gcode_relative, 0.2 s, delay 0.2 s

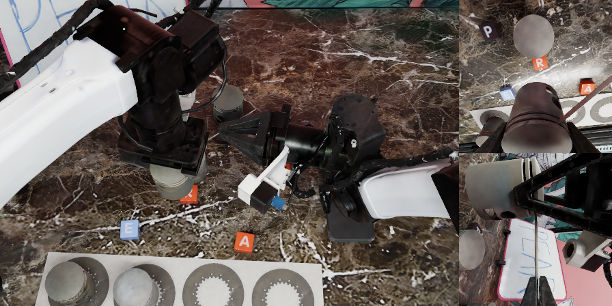R 343 19 155, 21 98 -1, 9 -1 100, 2. L 282 98 159, -1 2 -100, -20 -98 -2, 57. Camera 5 0 713, 48 2 -88, 1 -100 -2

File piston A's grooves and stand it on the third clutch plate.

T1 G91 G1 X0.0 Y0.0 Z0.0 A0.0 B0.0 C0.0 S0.0
T2 G91 G1 X-0.4 Y0.3 Z0.1 A0.1 B0.2 C-19.9 S16.9
